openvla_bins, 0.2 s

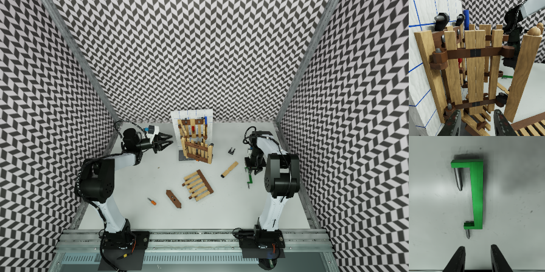R 260 201 898, 1 80 60, 100 0 -1, 25. L -173 17 850, 97 -18 13, 22 76 -61, 32. Camera 887, -1 -63 -77

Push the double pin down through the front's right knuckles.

128 129 129 128 128 128 65 128 128 128 128 128 128 86
